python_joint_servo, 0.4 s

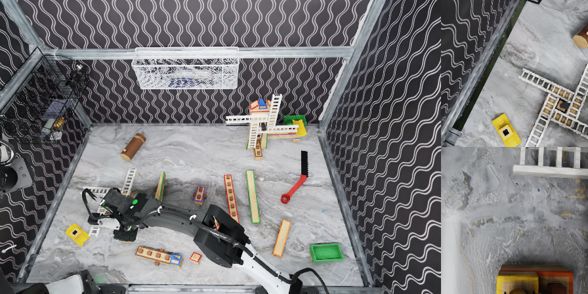R joints 68 136 118 -43 -10 -20, 192 239 76, 0 51 -86, 100 0 0, 18. L joints 31 70 104 -85 1 1, 231 408 372, 57 25 -78, 41 -91 1, 33. Camera -101 -108 914, 62 1 -79, 1 -100 -1
right.servo_j([1.183, 2.375, 2.051, -0.745, -0.180, -0.353])
right.gripper.move(0.018)
left.servo_j([0.543, 1.227, 1.819, -1.487, 0.021, 0.014])
left.gripper.move(0.033)

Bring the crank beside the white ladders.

right.servo_j([1.183, 2.373, 2.045, -0.738, -0.180, -0.353])
right.gripper.move(0.034)
left.servo_j([0.543, 1.227, 1.819, -1.488, 0.021, 0.014])
